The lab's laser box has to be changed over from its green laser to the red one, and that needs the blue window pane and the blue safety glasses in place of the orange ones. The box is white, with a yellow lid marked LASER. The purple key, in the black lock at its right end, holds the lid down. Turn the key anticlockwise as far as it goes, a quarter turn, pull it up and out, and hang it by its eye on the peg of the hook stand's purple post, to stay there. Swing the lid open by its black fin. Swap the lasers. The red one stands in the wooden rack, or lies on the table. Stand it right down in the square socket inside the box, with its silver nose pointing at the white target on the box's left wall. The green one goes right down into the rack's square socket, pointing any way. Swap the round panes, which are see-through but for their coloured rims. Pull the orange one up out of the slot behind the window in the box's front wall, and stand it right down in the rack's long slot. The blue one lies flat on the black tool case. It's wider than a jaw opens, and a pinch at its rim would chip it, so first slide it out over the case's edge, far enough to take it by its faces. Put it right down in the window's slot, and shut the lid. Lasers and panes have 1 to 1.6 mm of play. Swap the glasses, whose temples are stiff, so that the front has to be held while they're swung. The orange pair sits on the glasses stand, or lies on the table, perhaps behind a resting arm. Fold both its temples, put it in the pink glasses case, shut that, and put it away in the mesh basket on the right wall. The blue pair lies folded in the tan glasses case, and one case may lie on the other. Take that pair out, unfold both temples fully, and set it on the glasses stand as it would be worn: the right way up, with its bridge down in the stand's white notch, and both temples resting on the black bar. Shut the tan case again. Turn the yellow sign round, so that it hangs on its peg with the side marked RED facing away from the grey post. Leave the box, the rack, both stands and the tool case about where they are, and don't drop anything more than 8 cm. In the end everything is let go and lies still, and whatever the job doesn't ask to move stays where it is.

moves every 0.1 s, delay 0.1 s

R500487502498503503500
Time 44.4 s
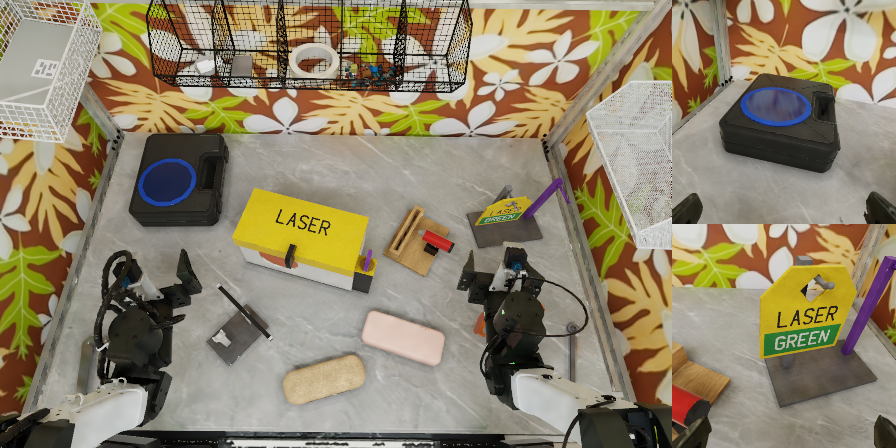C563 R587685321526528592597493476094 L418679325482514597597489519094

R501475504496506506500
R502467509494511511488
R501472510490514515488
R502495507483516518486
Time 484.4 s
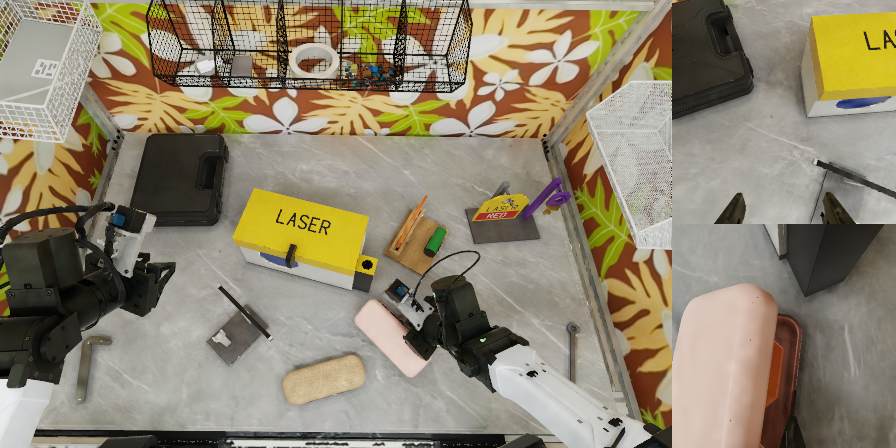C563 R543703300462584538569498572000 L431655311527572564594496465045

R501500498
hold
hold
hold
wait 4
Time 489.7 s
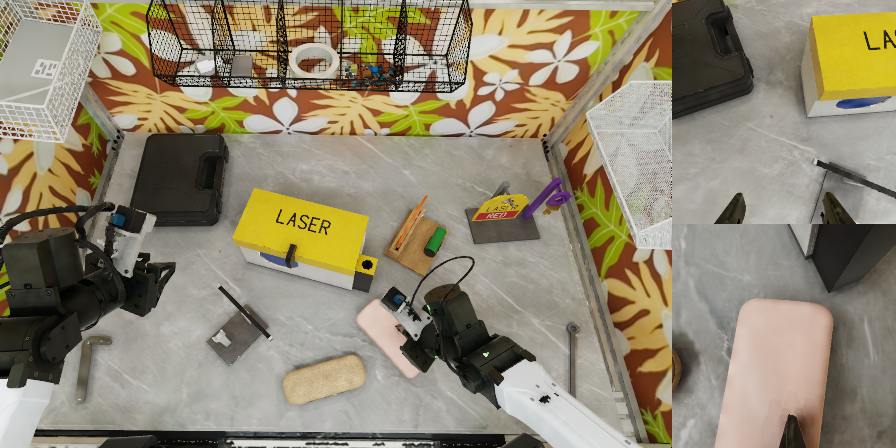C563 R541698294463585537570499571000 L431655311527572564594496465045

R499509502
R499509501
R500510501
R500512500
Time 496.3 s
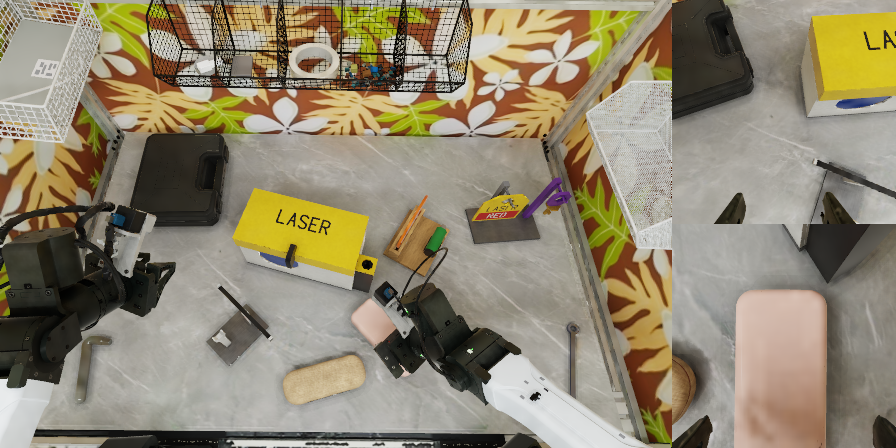C563 R539695291475591534579499561093 L431655311527572564594496465045

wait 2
R497503498
R495507495
R496514495
R500520495
R504524495
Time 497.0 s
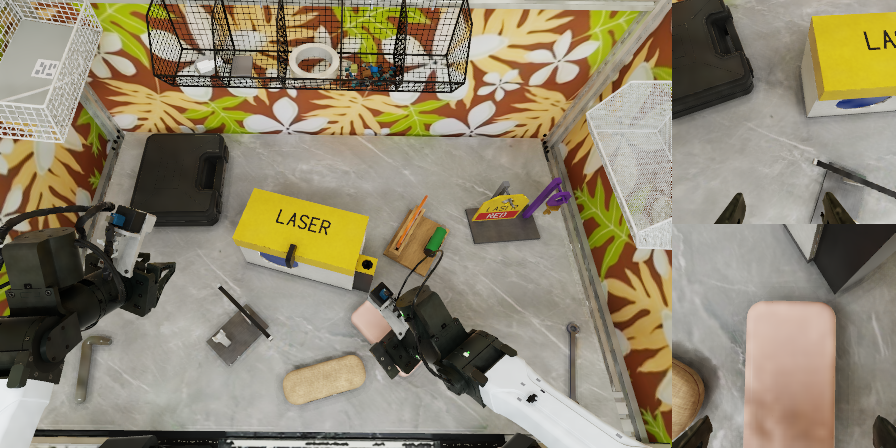C563 R536696291473590535578499562093 L431655311527572564594496465045

R504518495
R503515496
R503514496
R504517495
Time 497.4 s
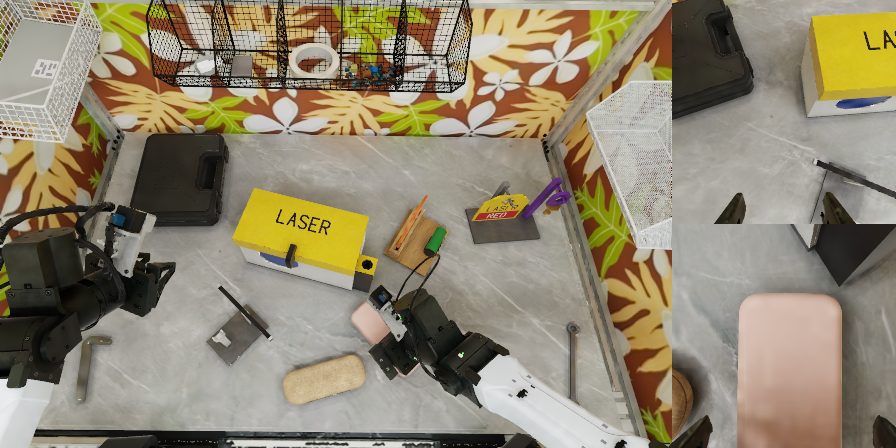C563 R536700291473590536579499561093 L431655311527572564594496465045

R504518494
R504517495
R504515495
R504511495
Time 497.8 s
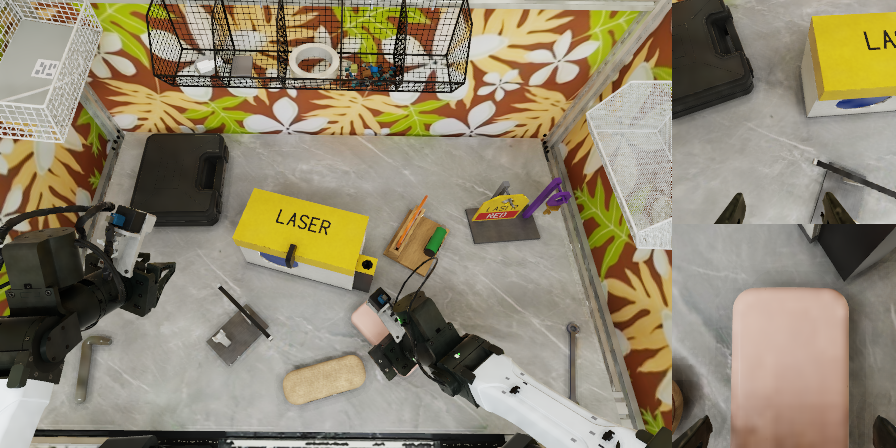C563 R536703291474590535579499561093 L431655311527572564594496465045

R504509494
R505508494
R505509494
R505509493
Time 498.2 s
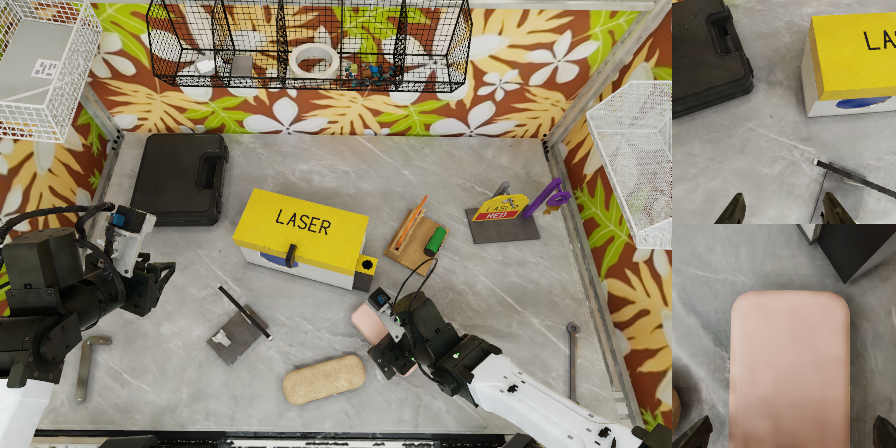C563 R536703292473589536579499561093 L431655311527572564594496465045

R505509493
R506509493
R506509493
R506509492
R506509493
R506509493
R506509493
R506509493
R506509493
R505508494
R503505496
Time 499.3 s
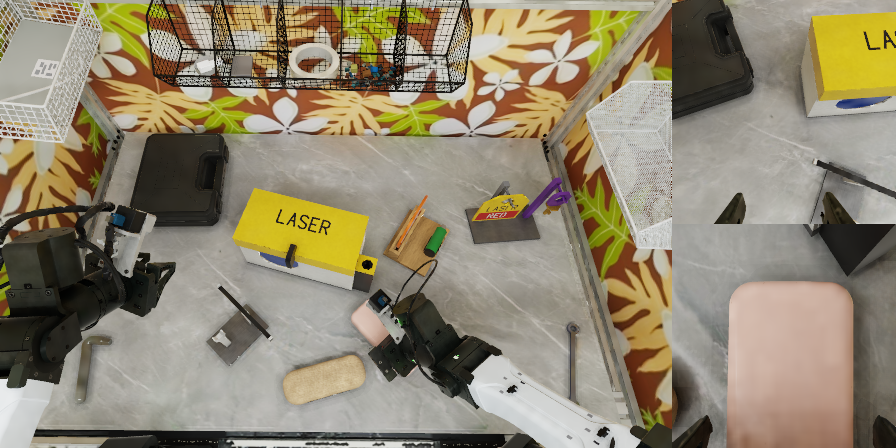C563 R537705291474590535579499561093 L431655311527572564594496465045

R501503498
R501502499
R501502499
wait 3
R501501499500500500495
R500500499500501500495
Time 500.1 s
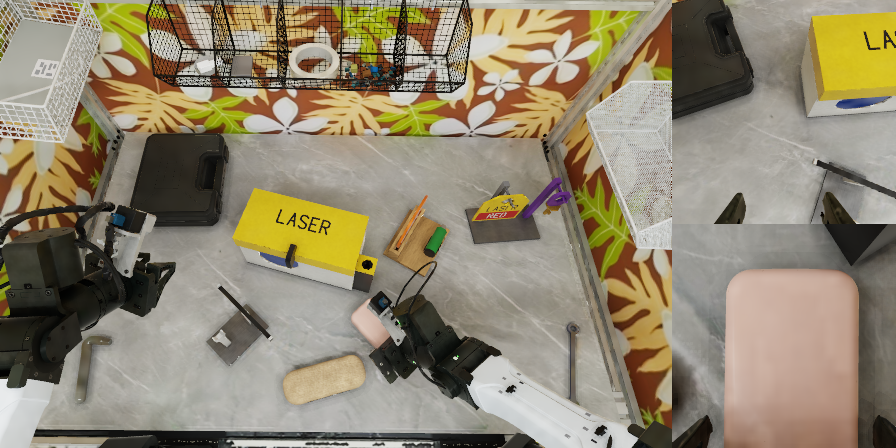C563 R537705290474590534579499561092 L431655311527572564594496465045

R500500500500501500492
R500499500500500500492
R499499500500500500492
R499499500500500500492
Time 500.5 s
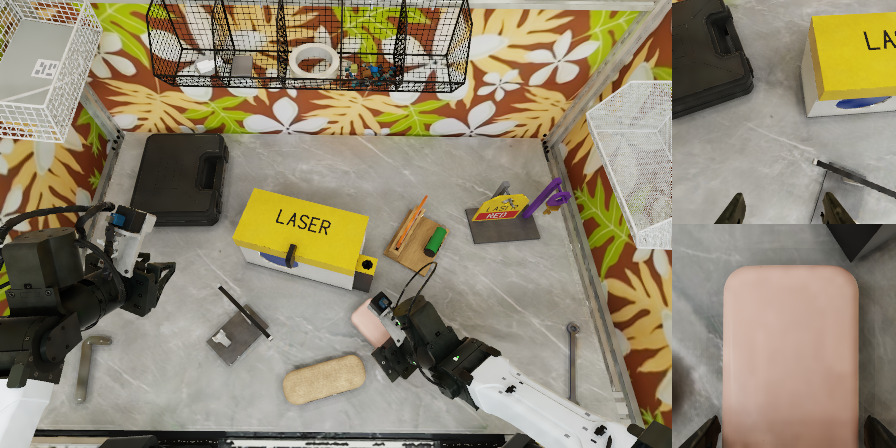C563 R537705290475590534579499561082 L431655311527572564594496465045

R499499500500500500492
R499499500500500500492
R499499500500500500492
R499499500500500500492
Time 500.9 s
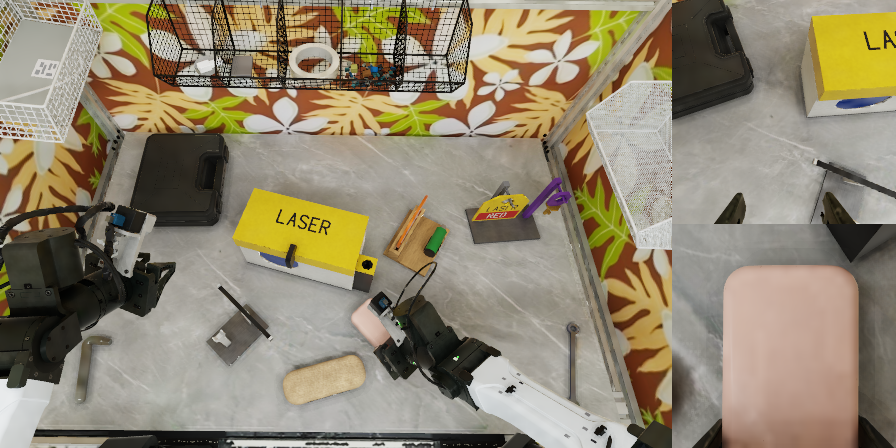C563 R537705290475590534579499561071 L431655311527572564594496465045

R499499500500500500492
R500499501500500500492
R500499501500500500495
R500499501500500500495
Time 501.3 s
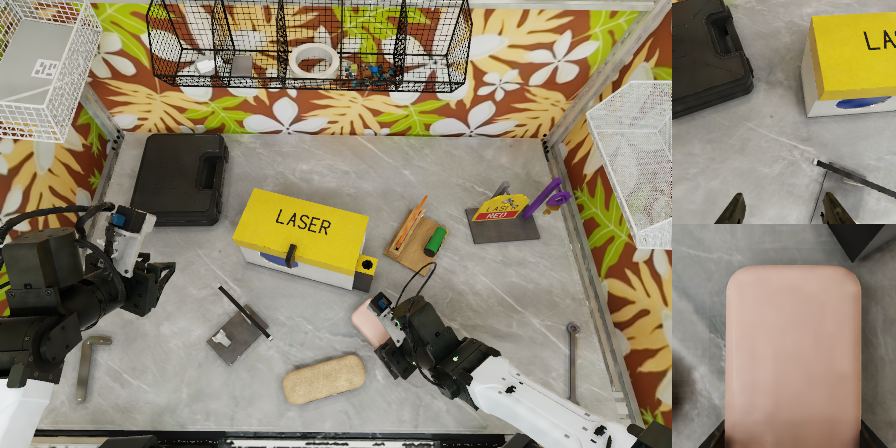C563 R537705290475590534579499561067 L431655311527572564594496465045

R500499501500500500506
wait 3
R503486497
R506473494
R509456489
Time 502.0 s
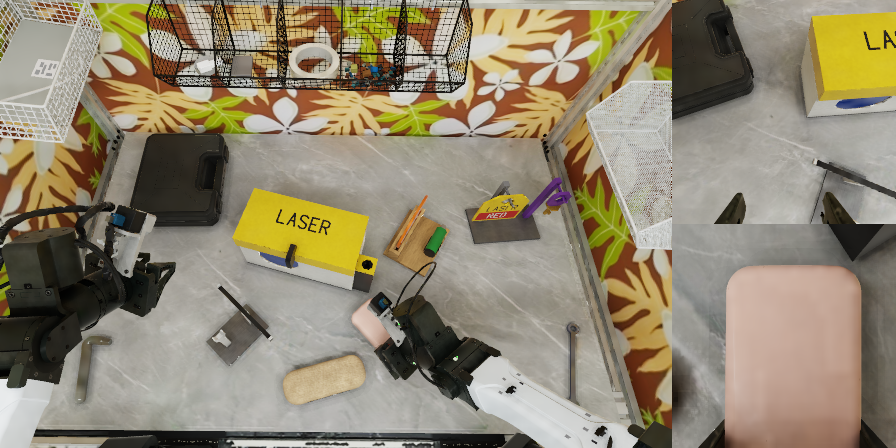C563 R538704288476591533579499561067 L431655311527572564594496465045

R508443490503501501500
R509436488504502501500
R512436482502502499500
R516438480501503497500
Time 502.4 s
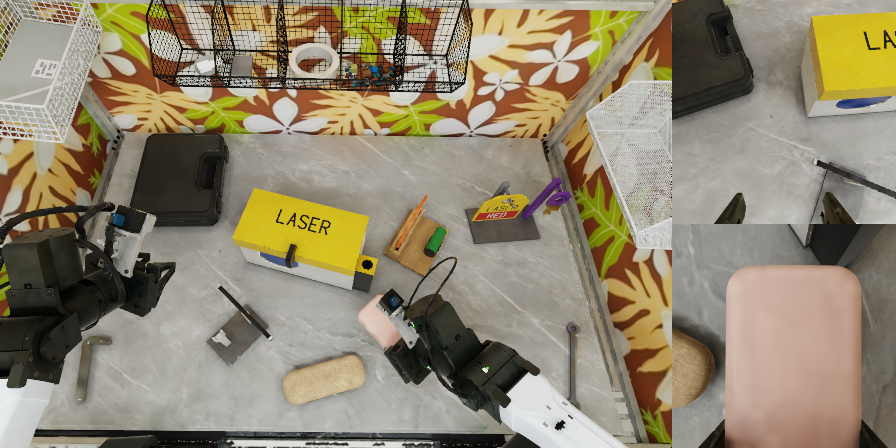C563 R540685286474589537580498560067 L431655311527572564594496465045

R520438482500504495500
R528440492502507494500
R536440501503509493500
R544444513505510491500
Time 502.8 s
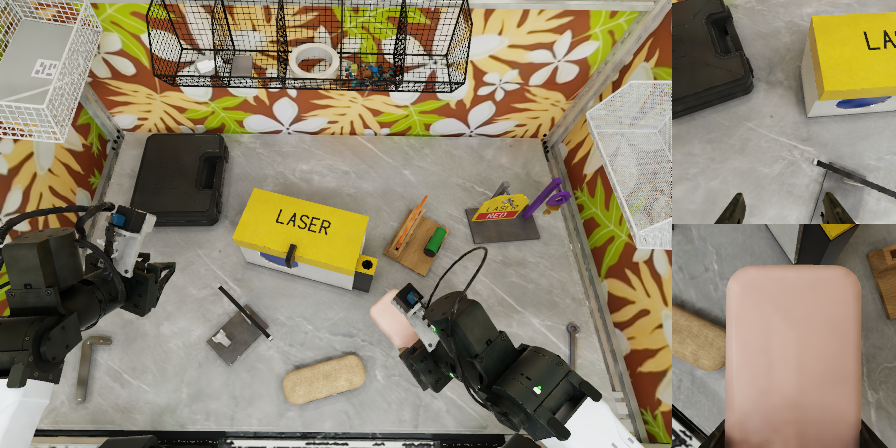C563 R544667283478589540582494558067 L431655311527572564594496465045

R549446522507511490500
R549451527508509488500
R547454529508508488500
R547455533509508488500
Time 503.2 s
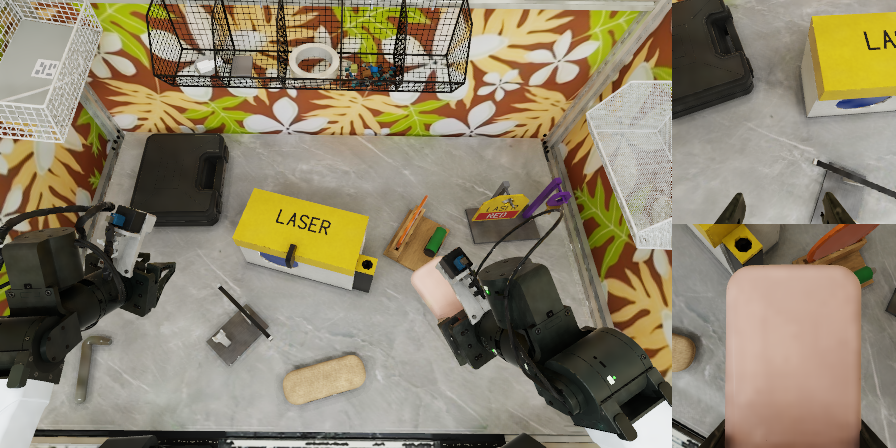C563 R558649289492588547589485544067 L431655311527572564594496465045

R547455537510508488500
R542462535510506489500
R536468532509505490500
R531472529509504491500
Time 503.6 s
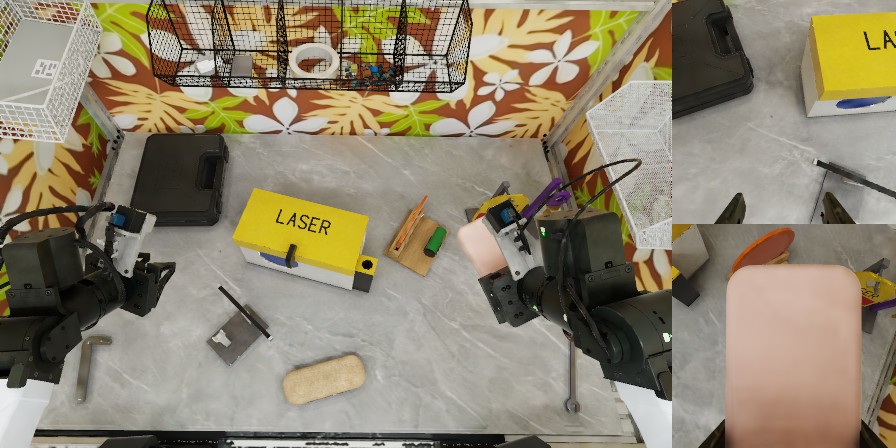C563 R572637300507585553591473531067 L431655311527572564594496465045

R522477523508502493500
R522475524508503493500
R525473528509504493500
R530469533511505493500
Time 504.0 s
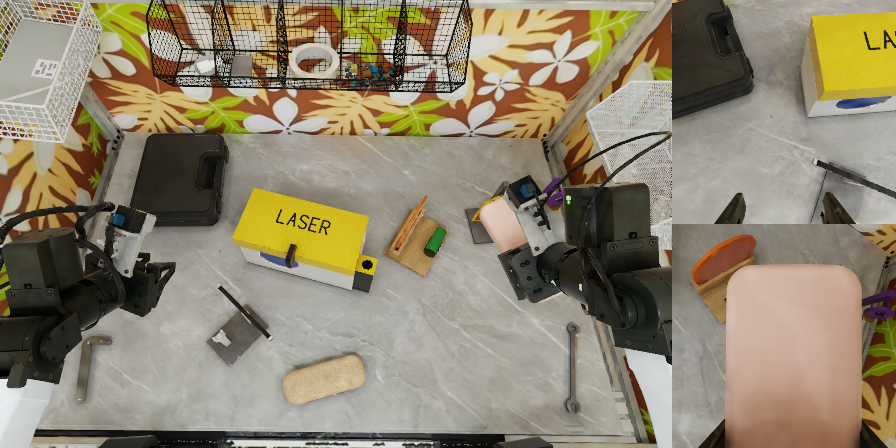C563 R580632306515582555590466527067 L431655311527572564594496465045

R524474526510504494500
R523473527511504493500
R525470531512505493500
R530467537513506492500
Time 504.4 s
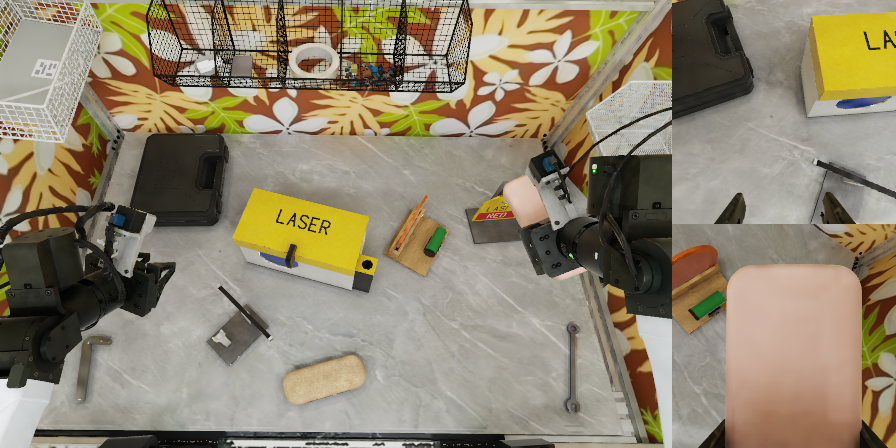C563 R587627313522580556590460520067 L431655311527572564594496465045

R526471531512506493500
R525471530512505493500
R527469531512505493500
R531466536513507492500
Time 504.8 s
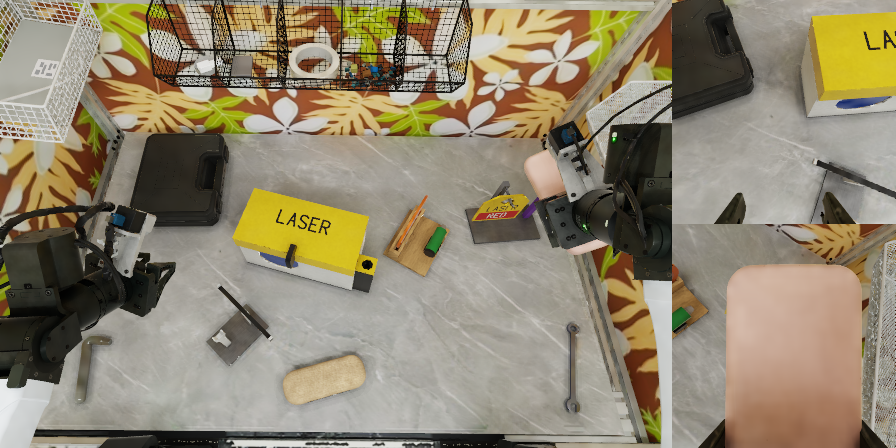C563 R594623320530576558588455513067 L431655311527572564594496465045

R527470530512506493500
R526472530512506492500
R527469531512506492500
R533465536514507491500
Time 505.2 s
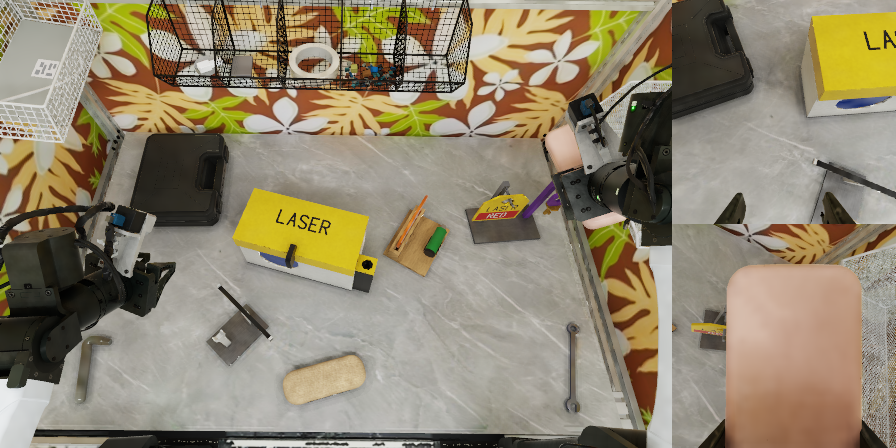C563 R601619328537572559586450506067 L431655311527572564594496465045

R528469530513506492500
R530473526511506493500
R534473525510506493500
R534473524510506494500
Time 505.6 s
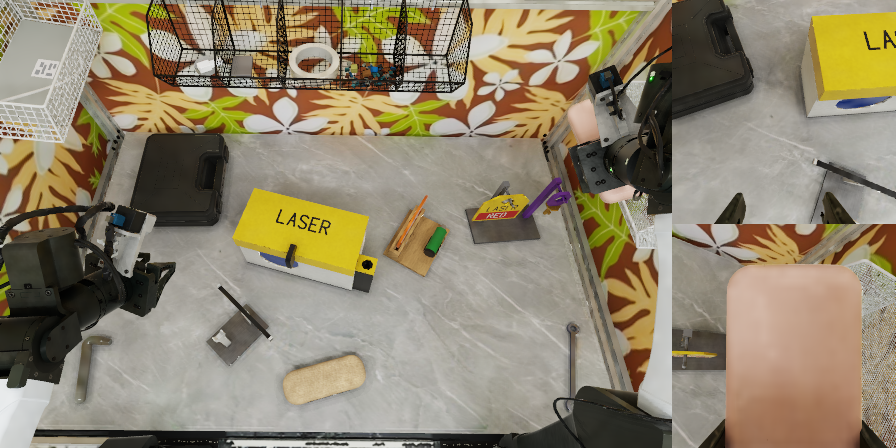C563 R609614336544566561584445498067 L431655311527572564594496465045

R533483516506505495500
R528491509503502497500
R526496504501500499500
R526498502501499500500
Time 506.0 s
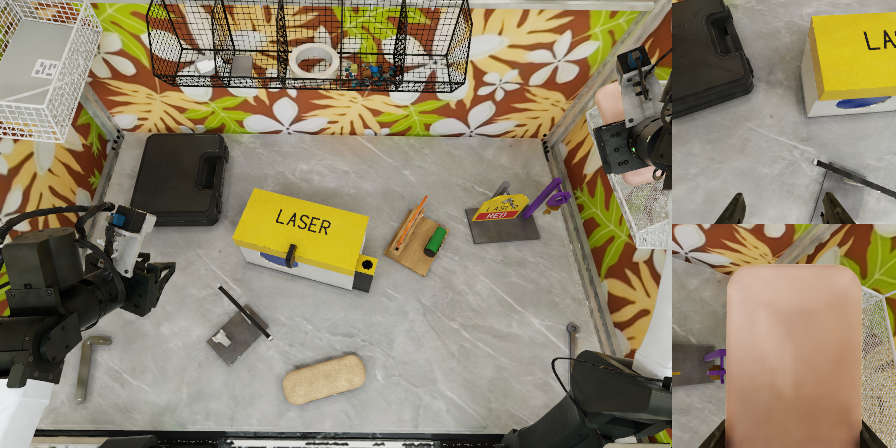C563 R619613341549564559582443493067 L431655311527572564594496465045

R524499502500498501500
R523500503500498501500
R521499504501497501500
R518500503501497501500
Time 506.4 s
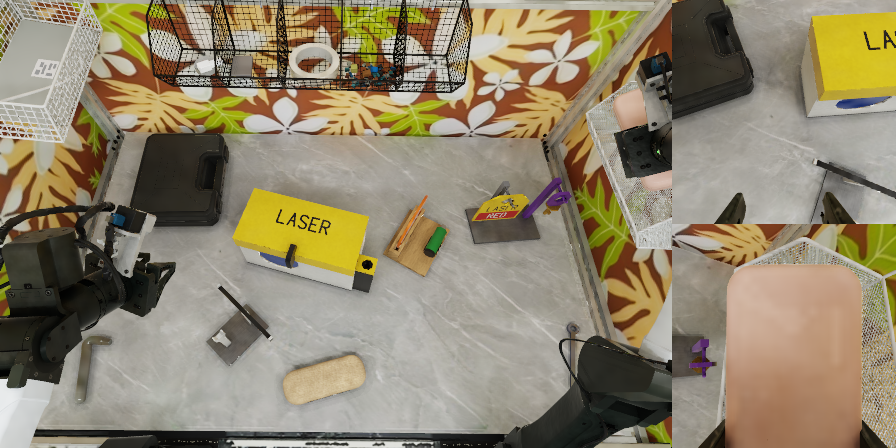C563 R628616340548568555584445494067 L431655311527572564594496465045

R514498503501497501500
R508493505503497500500
R507492505503497499500
R507493503503497499500
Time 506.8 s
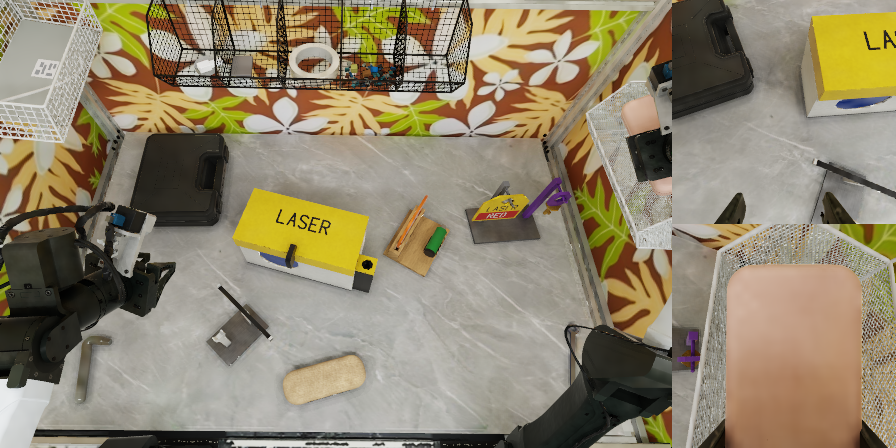C563 R632618340547570554585447496067 L431655311527572564594496465045

R509493503503498499500
R511494503503499499500
R510495504503498500500
R509494505503498500500
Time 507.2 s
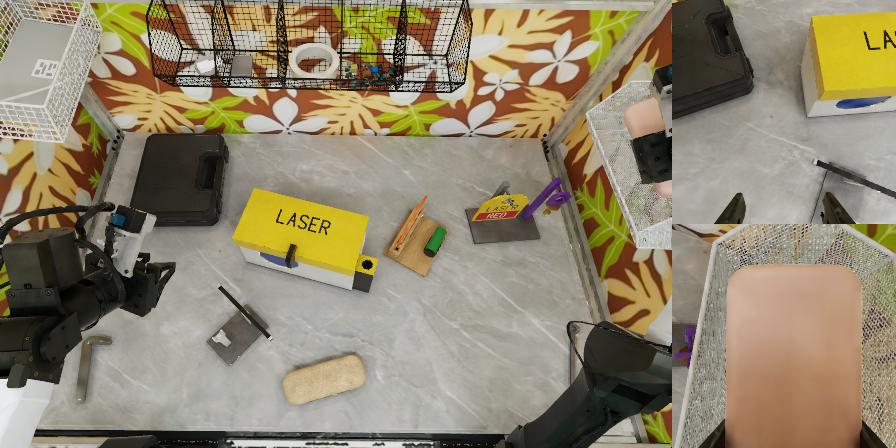C563 R634620340546572553585448498067 L431655311527572564594496465045

R506493504503498499500
R504491504504498499500
R501492503503498499500
R502491503504499499500
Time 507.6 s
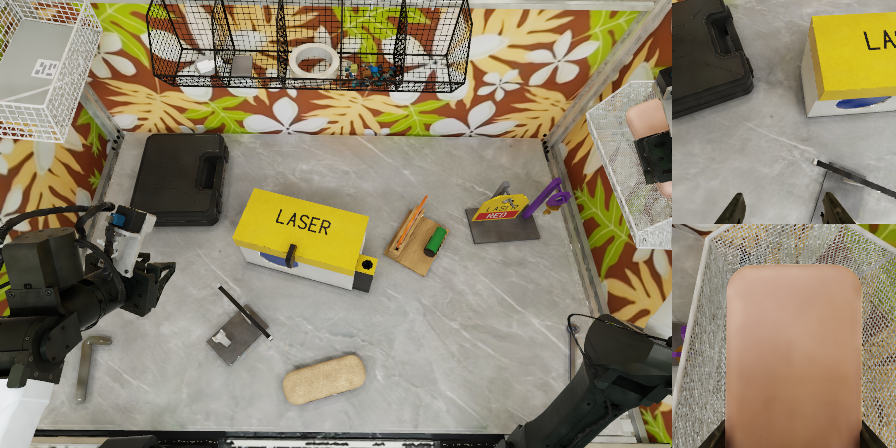C563 R636620340544573552586448499067 L431655311527572564594496465045

R502491503504499498500
R503491504504499498500
R503490504504499498500
R503486504506499498500
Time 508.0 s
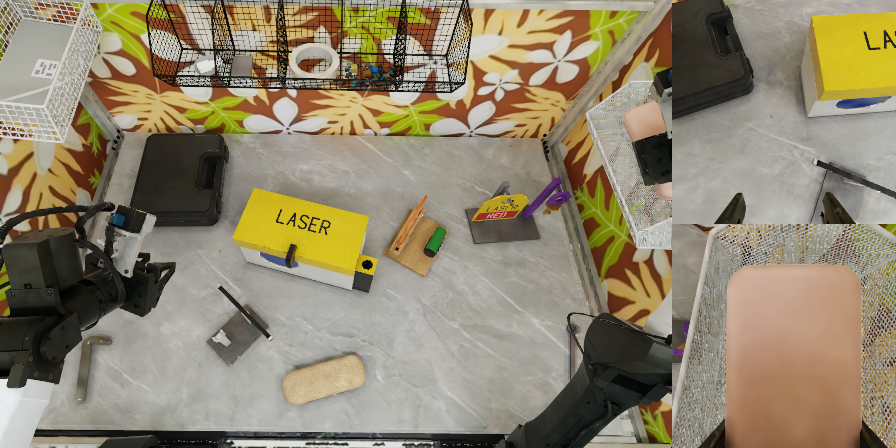C563 R636621340544573552586449499067 L431655311527572564594496465045

R503488504505499498500
R503491504504499498500
R503490504505499498500
R503490504505499498500
R503490504505499498500
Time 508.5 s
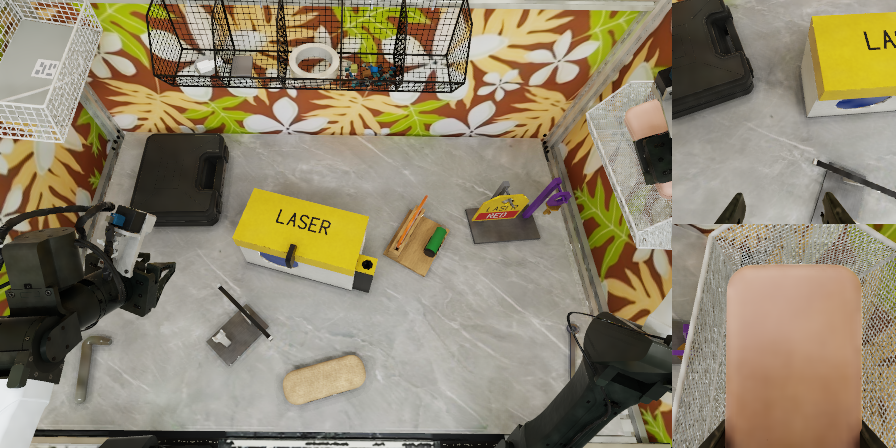C563 R636621340544574551586449500067 L431655311527572564594496465045

R502483503507499497500
R503481503507499497500
R502480503507499497500
R502479503508499497500
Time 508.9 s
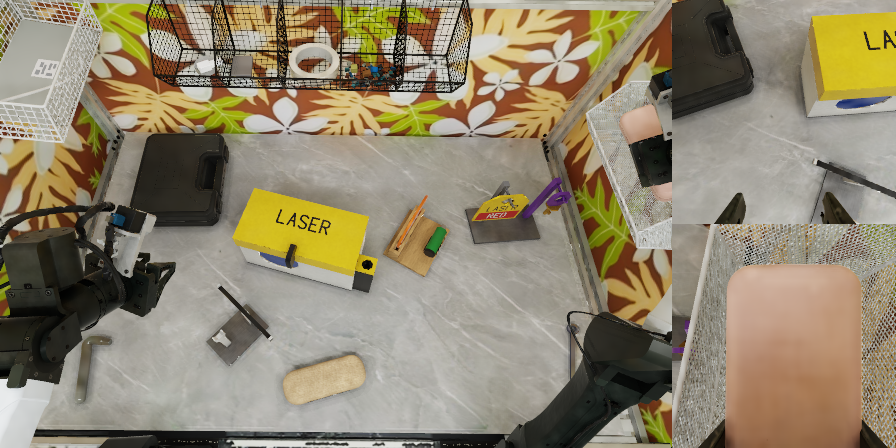C563 R636622340544574551586449500067 L431655311527572564594496465045

R503484503506499497500
R503490503505499498500
R503487503506499498500
R503486503506499498500
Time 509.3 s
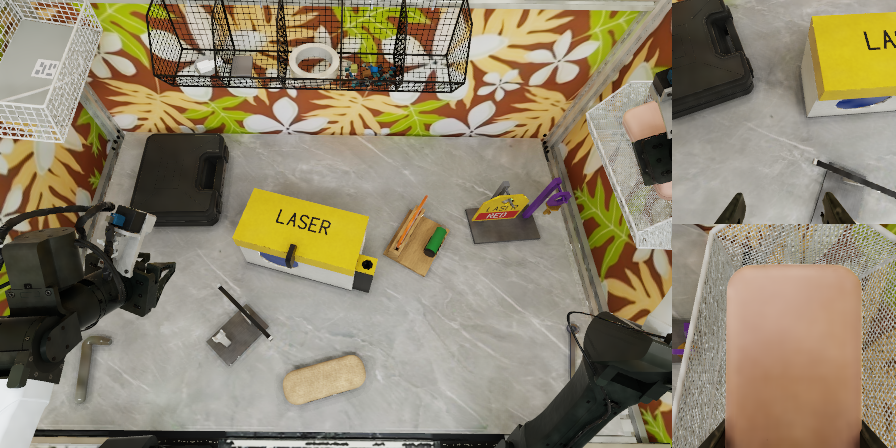C563 R636622340544574551586449500067 L431655311527572564594496465045

R502478503508499497500
R502477503508499496500
R502480503508499497500
R502485503506499497500
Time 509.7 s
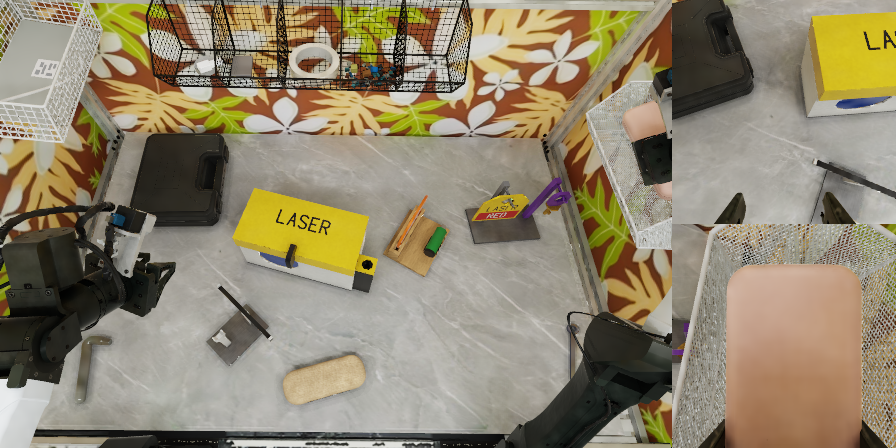C563 R636622340544574551586449500067 L431655311527572564594496465045

R503485503506500497500
R502480502507499497500
R500500500500500500500
hold
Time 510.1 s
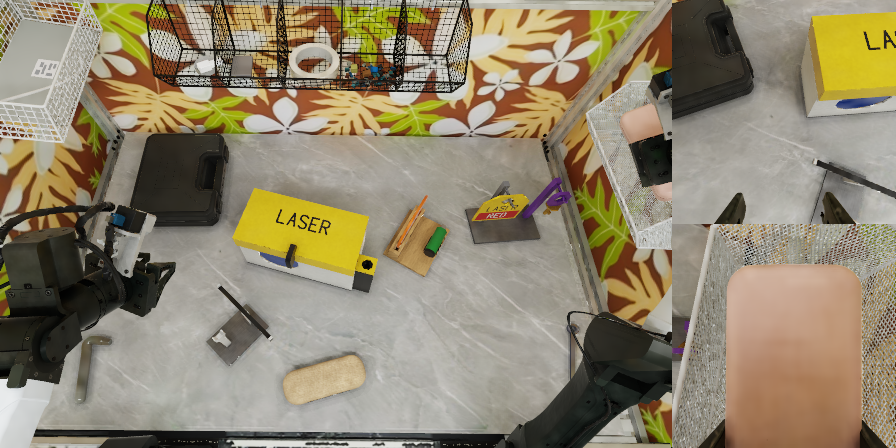C563 R636623340543575550586449500067 L431655311527572564594496465045

hold
R502500502
R504493504504500499500
R504482506508500497500
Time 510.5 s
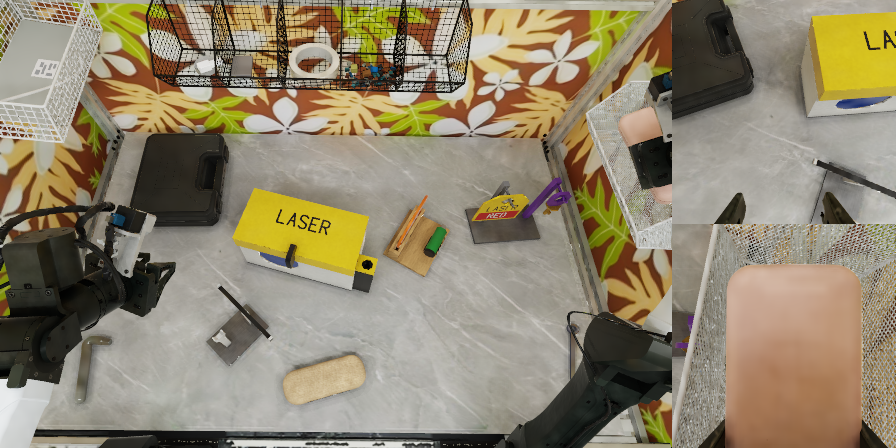C563 R635624339543576549587450501067 L431655311527572564594496465045

R505476506510499496500
R504476507510499496500
R503477506509499496500
R503478504508500496500
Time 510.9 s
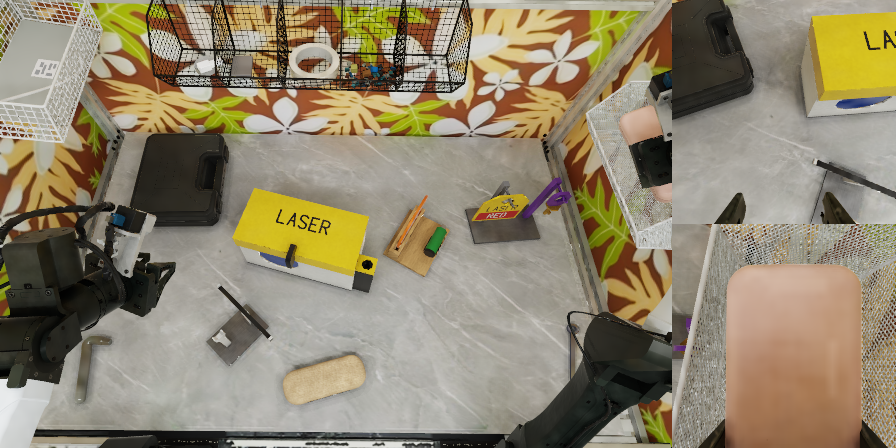C563 R636623340543575550586450501067 L431655311527572564594496465045

R503479504508499497500
R503483504507499497500
R503487504506499498500
R503487504506500498500
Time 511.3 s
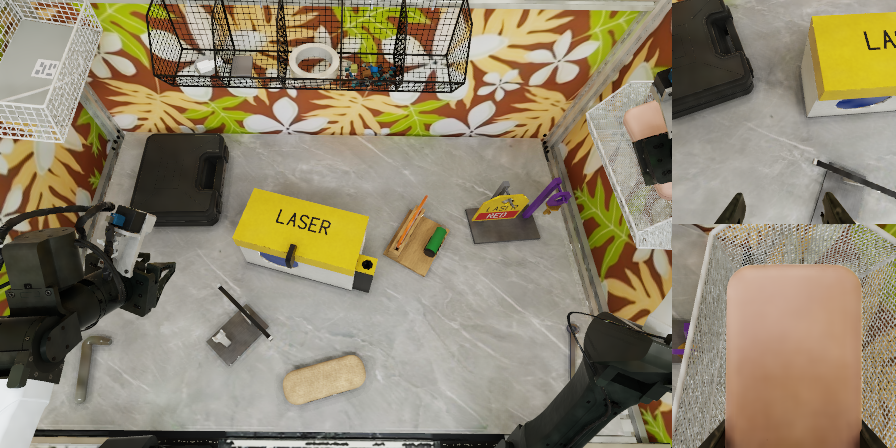C563 R636622340544574551586449500067 L431655311527572564594496465045

R502485503506499497500
R502484503506499497500
R502484503506500497500
R502482503507500497500
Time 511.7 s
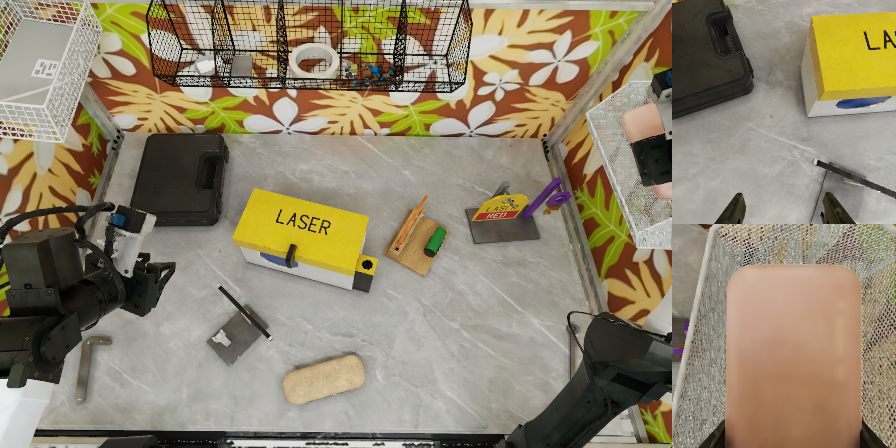C563 R636622340544574551586449500067 L431655311527572564594496465045

R502482503507499497500
R502482502507499497500
R502482503507499497500
R502481502507500497500
R502479501507500497500
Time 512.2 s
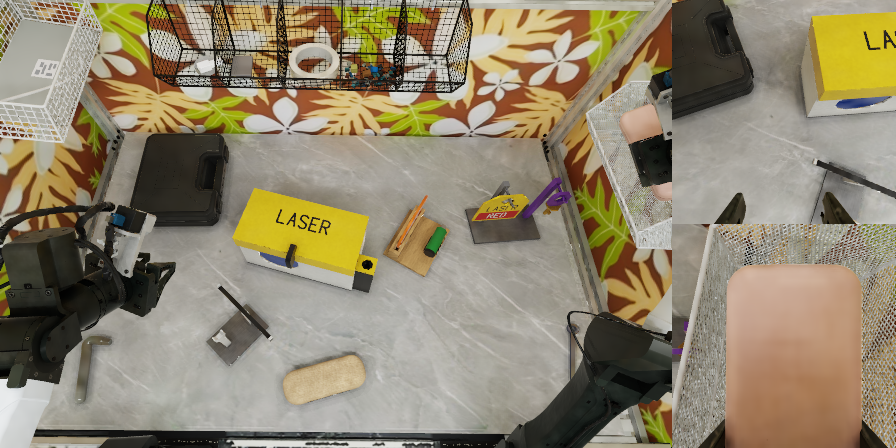C563 R636623341543575550586450501067 L431655311527572564594496465045

R500500500500500500500
R500500500
R500503500
R501501502
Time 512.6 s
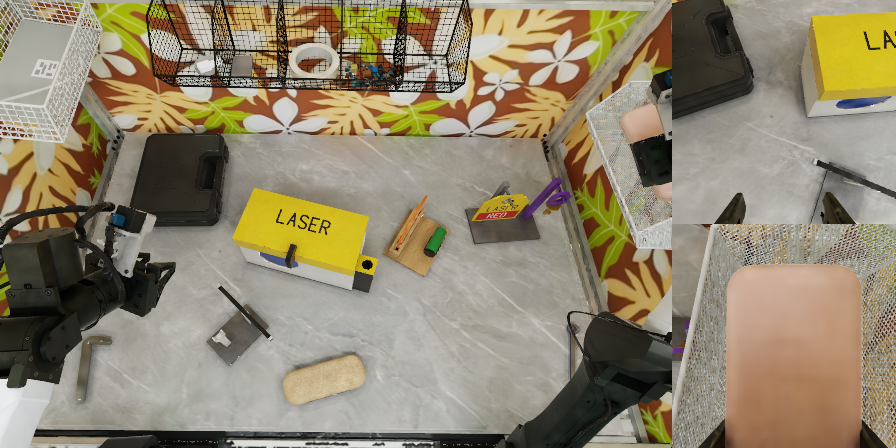C563 R636623340543575550587450501067 L431655311527572564594496465045

R502496502
R502491502504500499500
R502491502504500499500
R501491503504500498500
R501491503504500498500
R502490502504500498500
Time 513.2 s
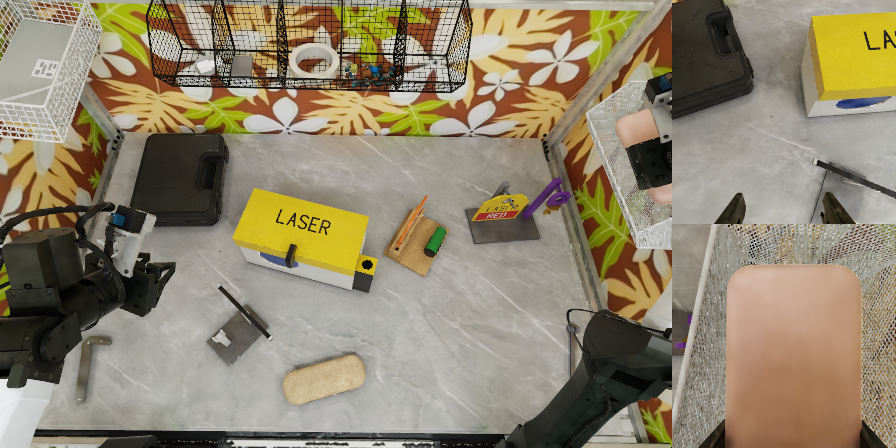C563 R636626340542577548587451502067 L431655311527572564594496465045

R503487502505500498500
R502486502506500498500
R502486503506500498500
R501486503506500498500
R501482502507500498500
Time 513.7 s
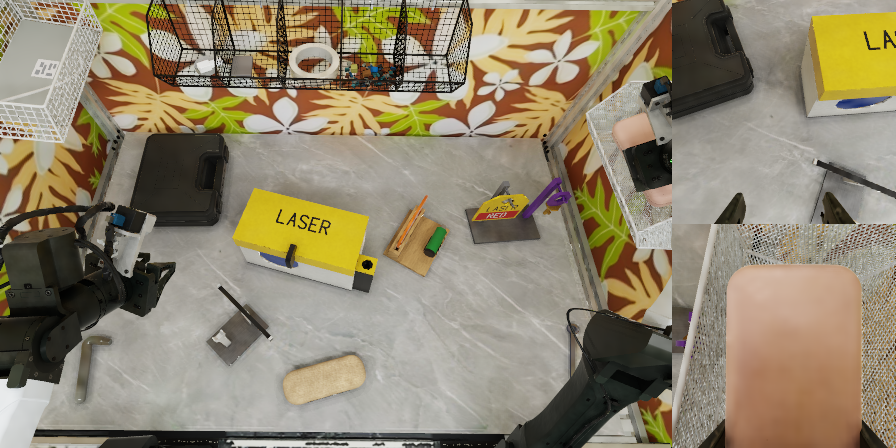C563 R636627340542578546587452503067 L431655311527572564594496465045

R502482502507500498500
R504491501504500500500
R505500501502500502500
R507508501499501504500
R508518501497501505500
R507522502495500506500
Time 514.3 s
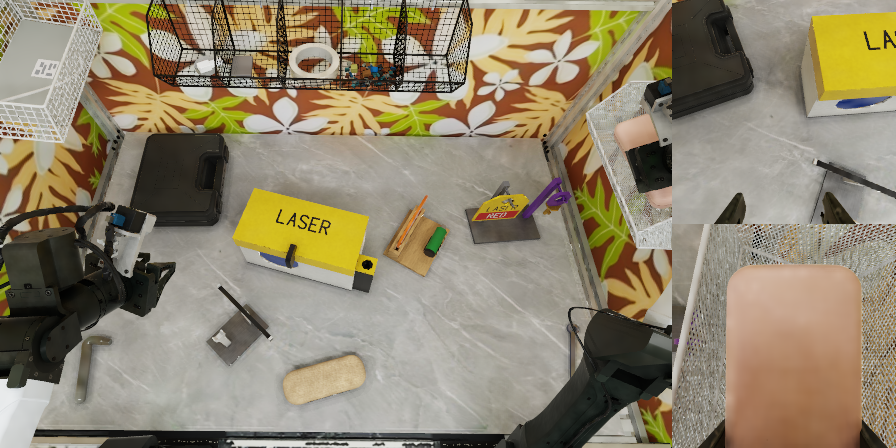C563 R637629340541579545588453503067 L431655311527572564594496465045

R504521500495500506500
R504514501498500505500
R501506500500500504500
R500506499499499503500
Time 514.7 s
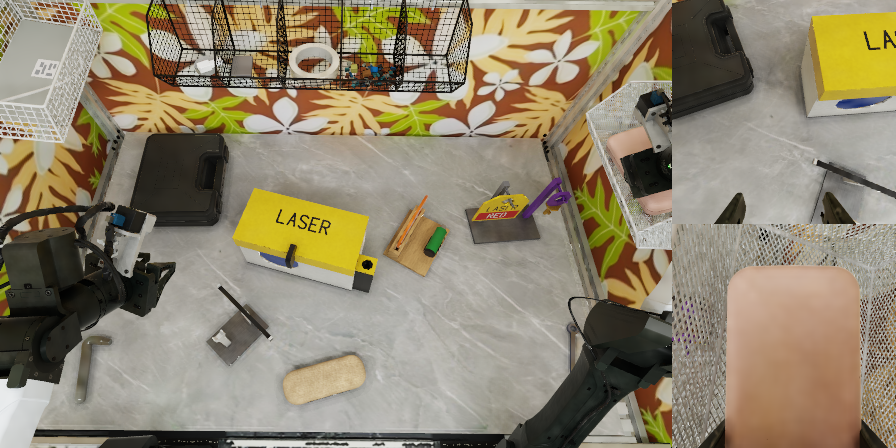C563 R639635340537584540591458505067 L431655311527572564594496465045

R500509498497499502500
R500511498496499502500
R500514498495499502500
R500517498494499502500
R500520498492499502500
R500520498492499502500
R500520497493499502500
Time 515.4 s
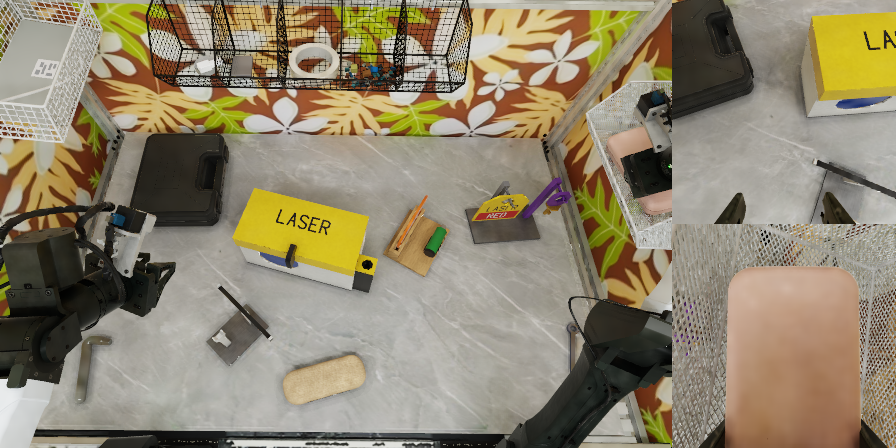C563 R639636341537584541591458505067 L431655311527572564594496465045

R500520495492499502500
R500520495492499502500
R499520495492499503500
R500520494492499503500
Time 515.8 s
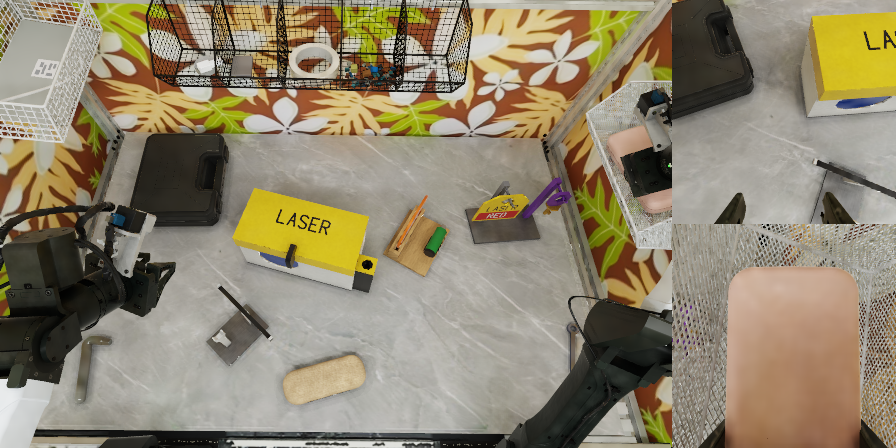C563 R639636341537583541591458505067 L431655311527572564594496465045

R500520494492499503500
R499519495492499503500
R498519495492499503500
R498520495492499503500
R499519494492499503500
R499520494492499503500
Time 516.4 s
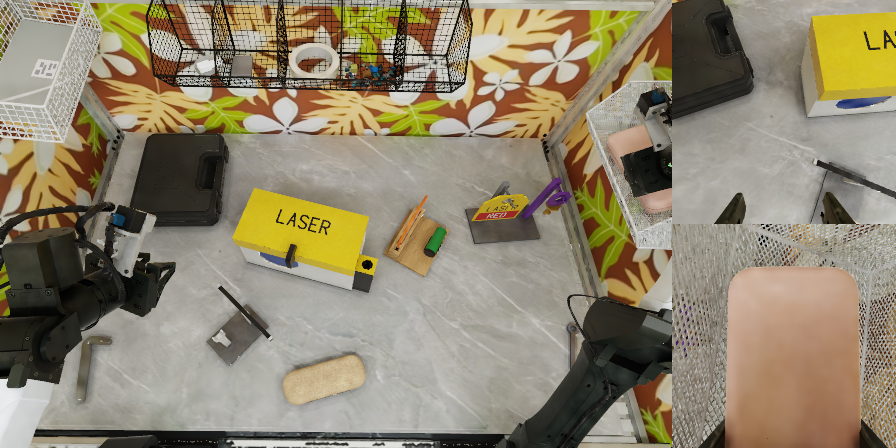C563 R639636341537583541591458505067 L431655311527572564594496465045

R499520494492499503500
R498520494492499503500
R498520494492499503500
R499515496494499502500
R500505498498500501500
